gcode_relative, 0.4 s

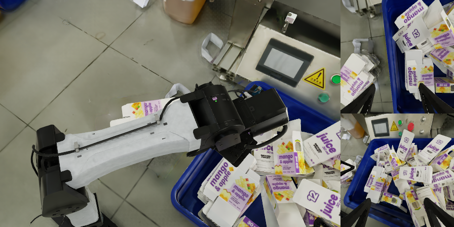R 266 -219 288, 65 32 -68, 25 -95 -21, 95. L 325 51 225, 39 6 -92, -8 -99 -9, 78. Camera 59 -5 802, 37 28 -89, 61 -79 0

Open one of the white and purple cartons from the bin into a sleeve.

T1 G91 G1 X-1.3 Y24.1 Z-0.5 A6.7 B-9.4 C6.4 S94.6
T2 G91 G1 X21.0 Y-48.2 Z-51.4 A1.2 B5.3 C0.7 S77.4
